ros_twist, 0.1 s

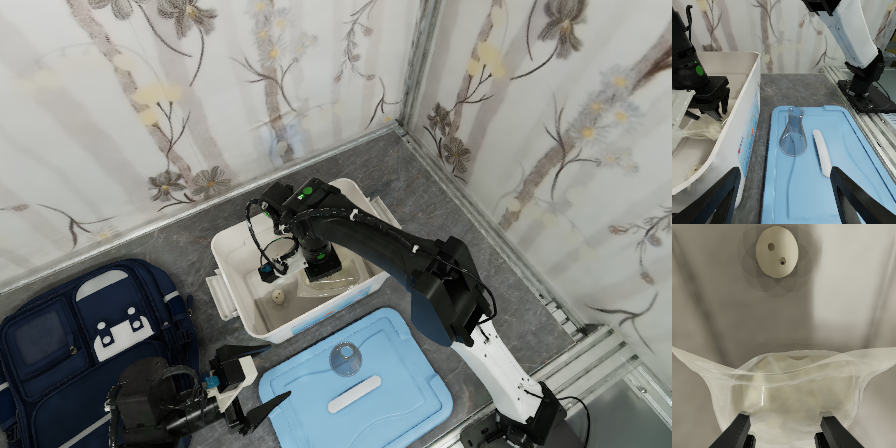R 428 -126 68, -3 -2 -100, 100 -9 -3, 43. L 269 39 158, -2 -96 -27, -100 1 2, 78. Camera 145 -9 787, 44 -24 -87, -48 -88 0

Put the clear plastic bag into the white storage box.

right_twist: {linear: {x: -0.007, y: -0.002, z: -0.073}, angular: {x: 0.00, y: 0.00, z: 0.00}}
right_gripper: {position: 0.039}
left_twist: {linear: {x: 0.000, y: 0.000, z: 0.000}, angular: {x: 0.00, y: 0.00, z: 0.00}}
left_gripper: {position: 0.078}
